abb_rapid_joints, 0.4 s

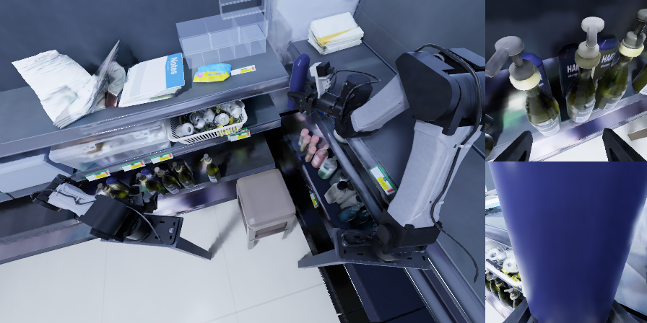R joints 10 122 49 65 -41 -5, 461 -115 616, 63 77 -10, 78 -63 -2, 57. L joints 74 197 71 70 59 53, 210 517 197, 90 1 -43, 1 -100 1, 69. Camera -84 -1 1078, 49 8 -87, 8 -100 -5
T_ROB_R: MoveAbsJ [10.0,122.2,49.1,65.2,-41.2,-5.2], vmax, fine, tool0;
T_ROB_R: g_MoveTo 57.1;
T_ROB_L: MoveAbsJ [73.8,196.7,70.8,69.5,59.4,52.6], vmax, fine, tool0;
T_ROB_L: g_MoveTo 69.5;

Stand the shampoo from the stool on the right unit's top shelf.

T_ROB_R: MoveAbsJ [6.1,124.1,56.0,63.4,-33.4,-3.3], vmax, fine, tool0;
T_ROB_R: g_MoveTo 16.6;
T_ROB_L: MoveAbsJ [71.7,201.4,76.4,79.1,52.0,39.0], vmax, fine, tool0;
